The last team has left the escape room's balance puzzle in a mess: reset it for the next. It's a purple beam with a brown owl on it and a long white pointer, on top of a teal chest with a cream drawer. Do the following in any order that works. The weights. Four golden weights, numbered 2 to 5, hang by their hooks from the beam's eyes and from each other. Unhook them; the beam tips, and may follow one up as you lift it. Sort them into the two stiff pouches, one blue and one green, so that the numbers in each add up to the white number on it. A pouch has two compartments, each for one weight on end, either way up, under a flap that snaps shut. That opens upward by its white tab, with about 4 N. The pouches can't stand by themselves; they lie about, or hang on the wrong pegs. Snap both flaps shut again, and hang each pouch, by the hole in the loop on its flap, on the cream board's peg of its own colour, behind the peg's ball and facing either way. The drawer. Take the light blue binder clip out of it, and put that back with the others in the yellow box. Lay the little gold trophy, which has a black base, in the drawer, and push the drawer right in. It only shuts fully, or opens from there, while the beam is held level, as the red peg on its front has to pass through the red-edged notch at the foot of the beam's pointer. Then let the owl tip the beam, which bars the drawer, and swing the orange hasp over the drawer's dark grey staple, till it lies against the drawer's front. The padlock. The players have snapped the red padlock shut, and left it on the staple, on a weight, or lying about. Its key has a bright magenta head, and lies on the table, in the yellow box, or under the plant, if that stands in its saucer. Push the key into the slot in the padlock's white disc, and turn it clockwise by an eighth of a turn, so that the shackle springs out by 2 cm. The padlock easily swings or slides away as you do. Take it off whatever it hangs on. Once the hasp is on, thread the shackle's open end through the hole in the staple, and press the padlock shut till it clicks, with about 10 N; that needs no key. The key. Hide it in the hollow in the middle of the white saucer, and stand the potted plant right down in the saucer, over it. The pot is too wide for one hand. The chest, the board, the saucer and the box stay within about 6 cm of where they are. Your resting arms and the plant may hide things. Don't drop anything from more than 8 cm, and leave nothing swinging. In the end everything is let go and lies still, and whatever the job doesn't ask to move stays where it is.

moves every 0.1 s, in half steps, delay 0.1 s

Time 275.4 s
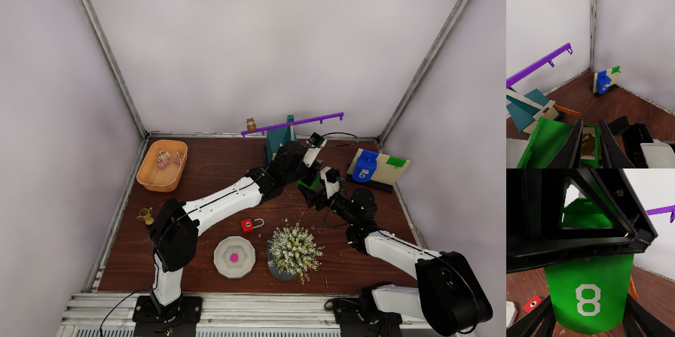C552 R546672376437511577577500564070 L553652381570533563567499426022

R515518506491508501490
R511516504491506501490 L497500503
R509516504491506501490 L496500505
R509516504492506499490 L495500507
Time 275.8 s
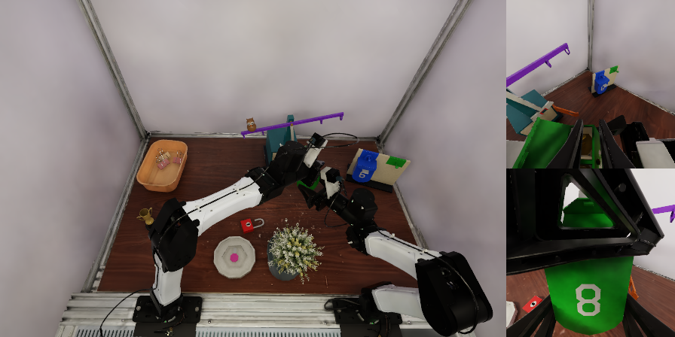C552 R546672376437511577577500564070 L553652380572532562566499425022

R507516503494504500490 L493500506
R507514503494504500490 L493500508
R504512501 L494498509
R503512499 L495498507
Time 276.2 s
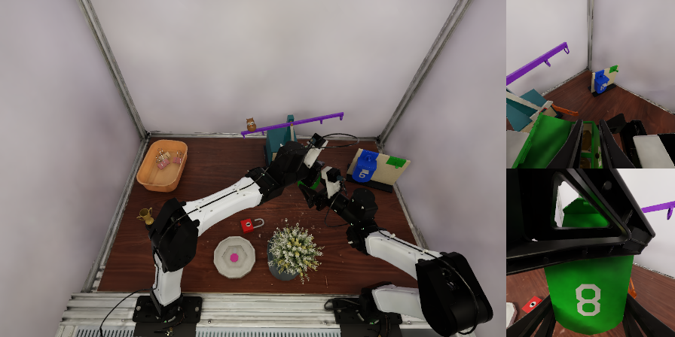C552 R547672377438512578578502562070 L553652380572533562566499425022

R501510498 L495496507
R499510497 L497494507
R497508497 L498494506
R497508497 L499494504
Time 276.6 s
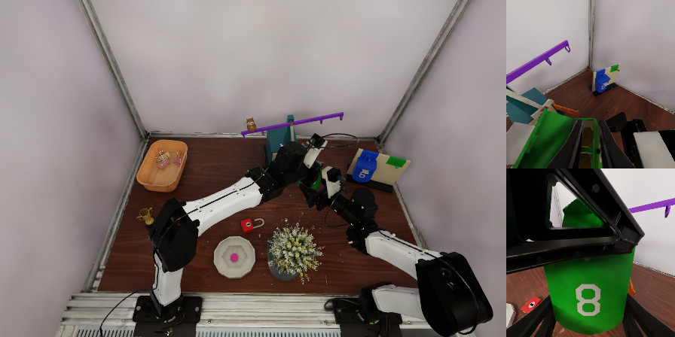C552 R547673377439512578579502561070 L553653380571534562566499425022

R499508497 L499492504
R499508497 L500494504
R497506497 L501494503
R499506497 L501494503
R499506497 L501494503
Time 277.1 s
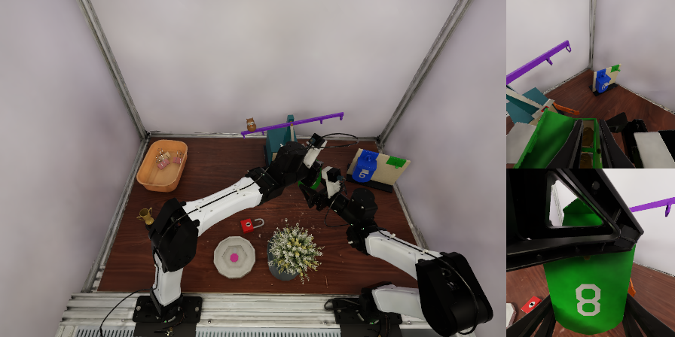C552 R547673377439513578579503561070 L553653380570534563567499426022

R499504497 L501494503
R499504497 L501494503
R499504497 L499494502
R501504498
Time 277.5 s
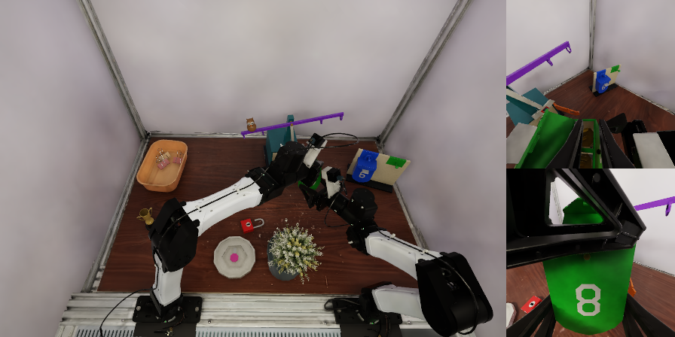C552 R547673377439513578579503561070 L553653380570533563567499426022

hold
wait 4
L487482495
L474466490498502499500
L457462479488506493500
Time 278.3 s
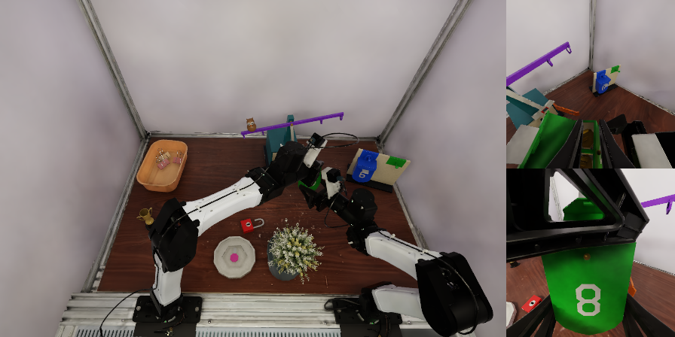C552 R547674377439513578579503561070 L553653380570533563567499426022

L440458467475508488500
L425458461468510483500
L428470459466512482500
L445490459469512486500
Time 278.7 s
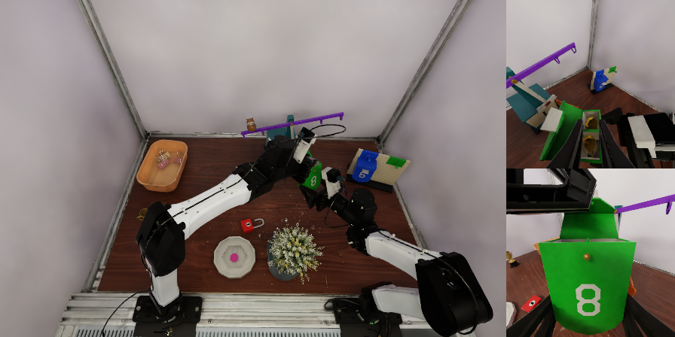C552 R547674377439513578579503561070 L545647379573535559565489425022

L458504466477512493505
L464510473484510498500
L464506477490508498505
L465498480493506497505
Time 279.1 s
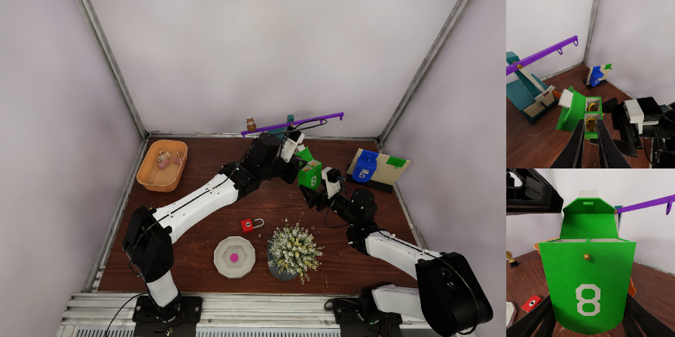C552 R547674377439513578579503561070 L539649376576537553562479425017

L469490481495504496500
L472486484
L472488484
L471488486
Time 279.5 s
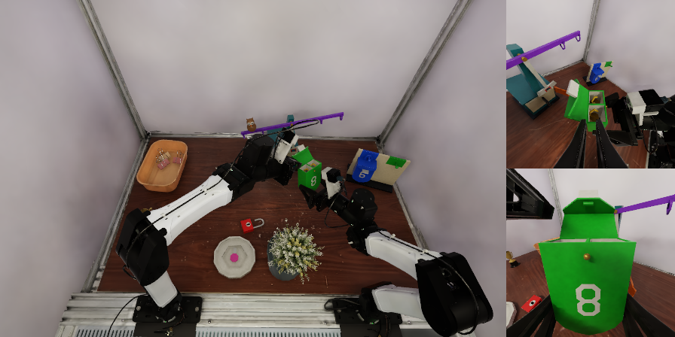C552 R547674377439513578579503562070 L535650375577538551562476425013

L477488487
L484484487
L488484487
L488484487
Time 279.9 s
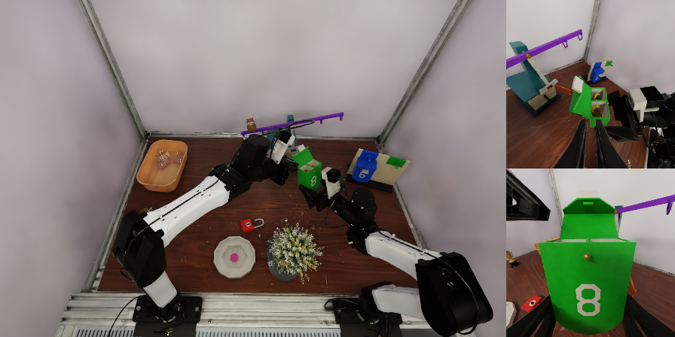C552 R547674377439513578579503562070 L533650375577539551562476425013

L487484489
L487484489
L490486492
L494494493
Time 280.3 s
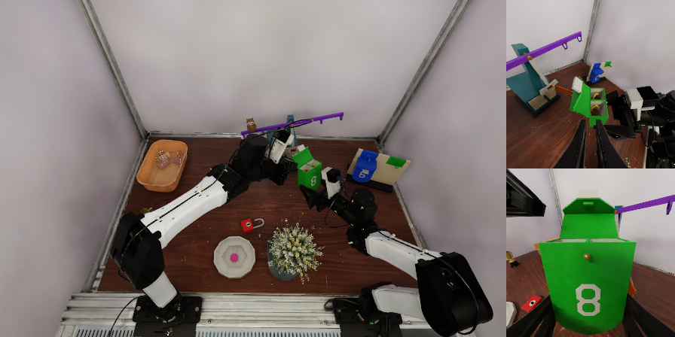C552 R547674377439513578579503562070 L532648374578537551561475425013

L498506495
L499510497
L500508500
hold
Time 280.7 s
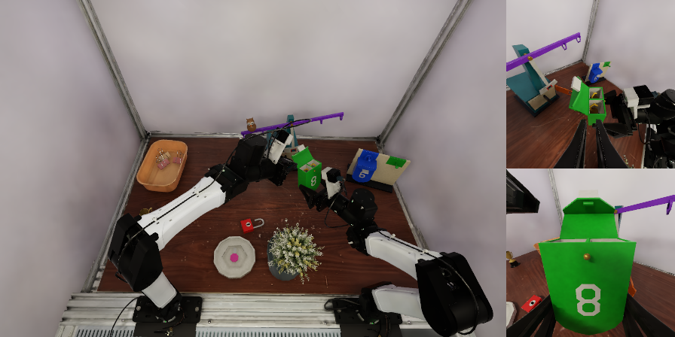C552 R547674377439513578579503562070 L532648374578537550560475424013

hold
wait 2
L492502514497500497507
L485506526496500494500
L473518547495500496505
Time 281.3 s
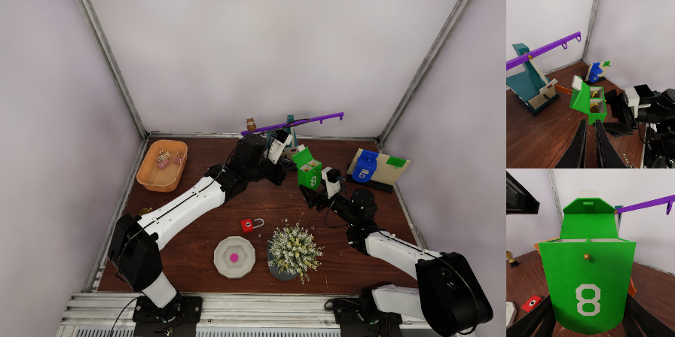C552 R547674377439513578579503562070 L530648375578538550561474425011

L469528561
L483530549
L488532547501506498506
L490524546503508497500
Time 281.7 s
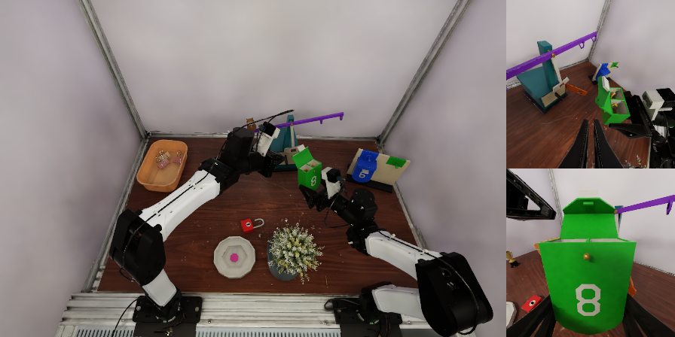C552 R547674377439513578579503562070 L524652383577539551562471427007

L507516546505506498500
L526514543504504500500
L548504536505506498500
L554494532508506497500
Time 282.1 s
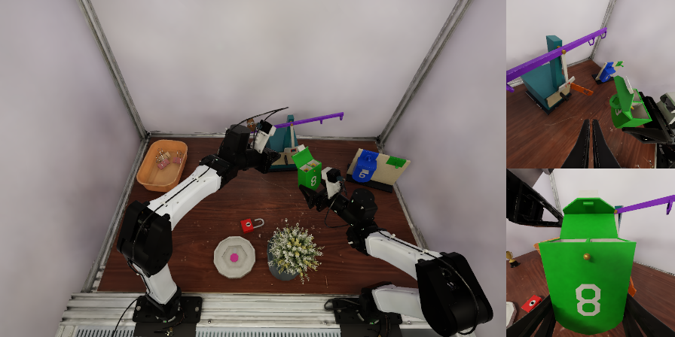C552 R547674377439513578579503562070 L522656390577540550562470428004

L558482501508506497500
L559476470505504498500
L556470456
L548462455
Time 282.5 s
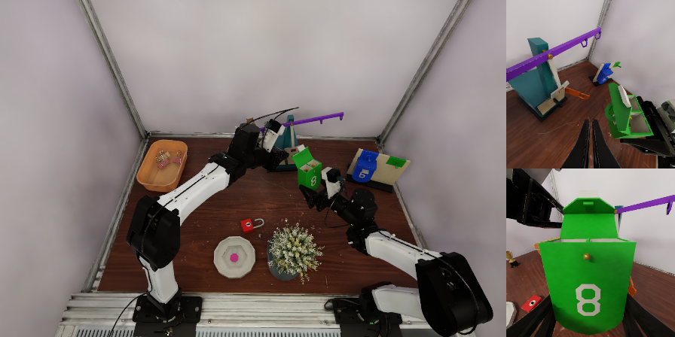C552 R547674377439513578579503562070 L530656389579539548560471425004

L535454460505496498500
L530448458506496496500
L534452451506498496500
L537460450504498495500
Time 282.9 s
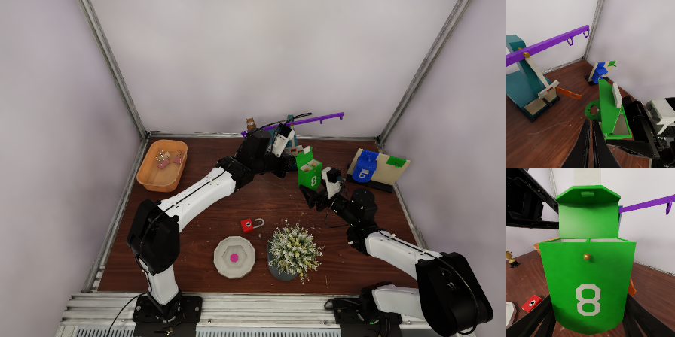C552 R547674377439513578579503561070 L536654383578540548560472425004

L537474456504498495500
L539486457
L530490469
L517494483
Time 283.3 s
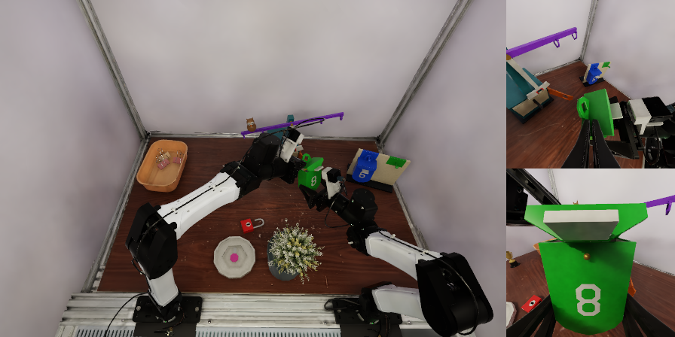C552 R547673377439513578579502561070 L541651376579538548560472425004

L509506493
L511520494
L514532491
L519538486
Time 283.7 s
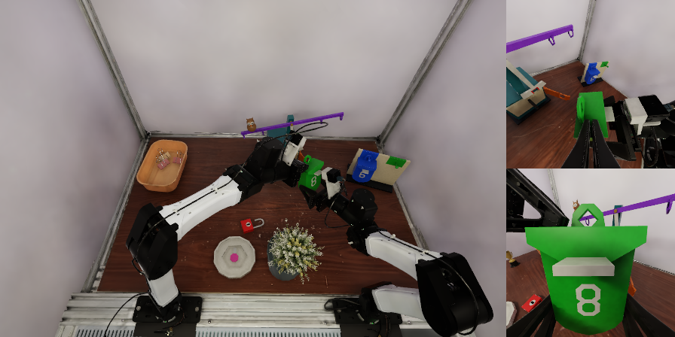C552 R547674377439514578579503561070 L542653375579537549560472425004

R499492502 L518532488
R499486504 L517526485
R499484504506500500490 L515524484
R499484504506500500490 L513524484496502505500
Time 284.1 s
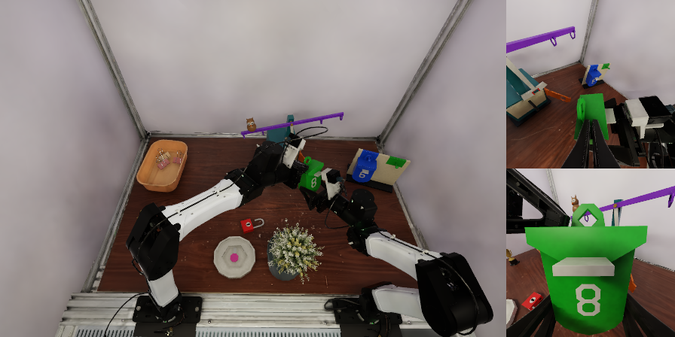C552 R548676377439516578579504561070 L543654376579534551560472425004

R499484504506500500490 L513526484496502505500
R499484504506500502490 L513526484496502505500
R499486504506500502490 L510526485494504504500
R499486504 L509526484493504506500
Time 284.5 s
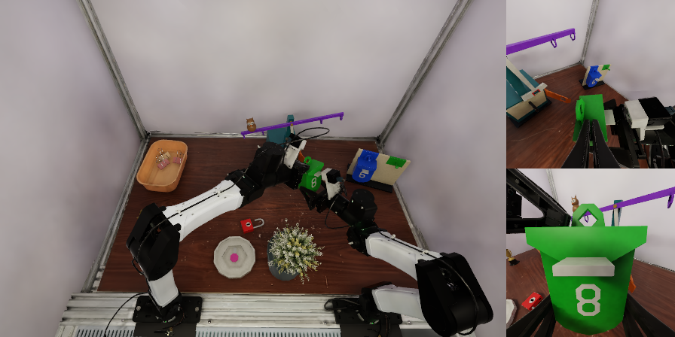C552 R548676377439516578579503561070 L543654376578533552561473426004

R499486504 L504510489493504506500
R499486504 L500494494493506506500
R499488504 L497472501493504506500
R499492502 L492454510494504504500
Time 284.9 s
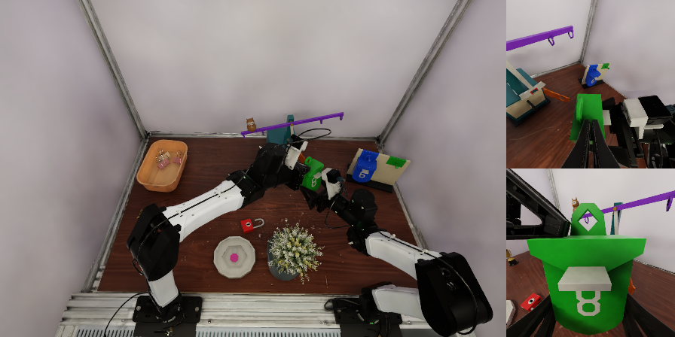C552 R548674377439514578579502561070 L544654374578535551561473425004

L491462512
R500510500494500500490 L491476516
R501522498490500498490 L490486520
R501522498490502498490 L489488522
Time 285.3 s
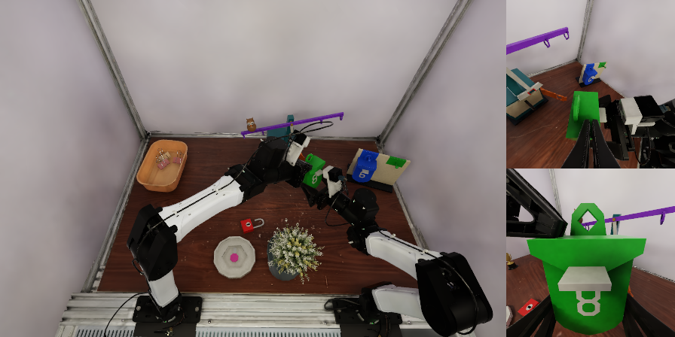C552 R548671377439509579579500561070 L544650373579538548559472425004

R501520498490502498490 L490486524
R501516498492502499490 L490482524503496497500
R501514498 L494480519506496496500
R501510498 L494478519506496496500
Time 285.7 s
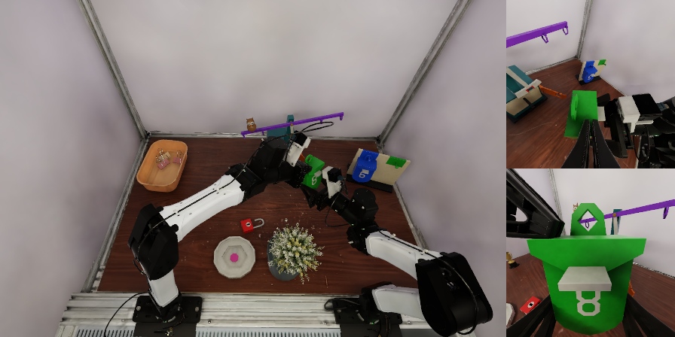C552 R548673377439512578579502561070 L544651373579540546559471425004

R500508500 L496476516507496494500
R500506500 L497478512507498494500
R501504498 L500486506506498496500
L500488504
